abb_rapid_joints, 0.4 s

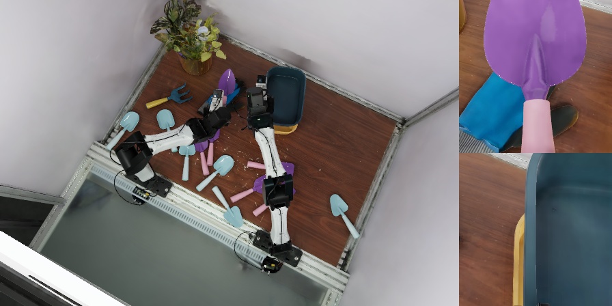R joints 38 130 120 -35 22 7, 510 21 174, 72 9 -68, 30 -94 19, 7. L joints -31 91 57 -10 -32 -35, 401 158 150, 79 11 -60, 24 -96 13, 20. Camera -36 -100 1482, 20 10 -97, 46 -89 0
T_ROB_R: MoveAbsJ [38.5,130.0,119.5,-35.4,22.2,6.6], vmax, fine, tool0;
T_ROB_R: g_MoveTo 7.3;
T_ROB_L: MoveAbsJ [-31.4,90.8,57.1,-9.8,-31.9,-35.3], vmax, fine, tool0;
T_ROB_L: g_MoveTo 20.4;

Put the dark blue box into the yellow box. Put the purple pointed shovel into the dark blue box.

T_ROB_R: MoveAbsJ [37.6,132.9,113.0,-28.7,20.3,6.2], vmax, fine, tool0;
T_ROB_R: g_MoveTo 0.0;
T_ROB_L: g_MoveTo 8.4;
